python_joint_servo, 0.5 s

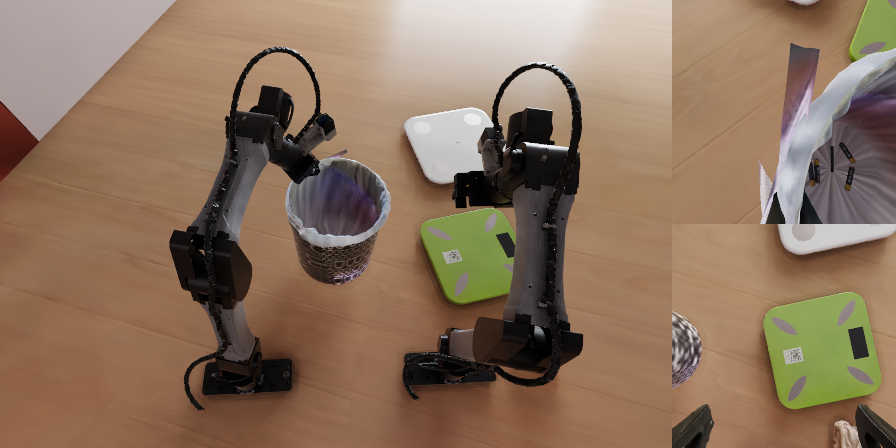R joints -13 76 97 -85 -6 -10, 269 -275 309, 46 1 -89, -2 -100 -2, 93. L joints -15 105 111 -70 23 36, 396 60 262, 30 -48 -82, -83 -56 2, 8. Camera -169 23 917, 54 -1 -84, -4 -100 -2
right.servo_j([-0.231, 1.329, 1.695, -1.476, -0.106, -0.182])
right.gripper.move(0.093)
left.servo_j([-0.254, 1.829, 1.939, -1.220, 0.402, 0.625])
left.gripper.move(0.008)

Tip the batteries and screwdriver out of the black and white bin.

left.servo_j([-0.254, 1.817, 1.948, -1.223, 0.433, 0.621])
left.gripper.move(0.000)
